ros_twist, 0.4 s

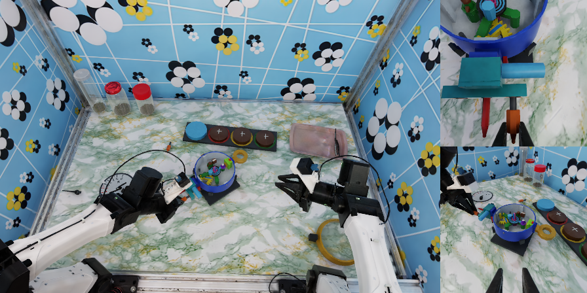R 250 -198 214, 44 83 -33, 88 -47 0, 19. L 238 98 90, 39 -52 -76, -81 -59 0, 12. Camera -93 -31 884, 56 1 -83, 2 -100 1

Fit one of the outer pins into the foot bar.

right_twist: {linear: {x: 0.000, y: 0.000, z: 0.000}, angular: {x: 0.00, y: 0.00, z: 0.00}}
right_gripper: {position: 0.018}
left_twist: {linear: {x: 0.017, y: -0.022, z: -0.002}, angular: {x: -0.01, y: 0.00, z: -0.02}}
left_gripper: {position: 0.000}
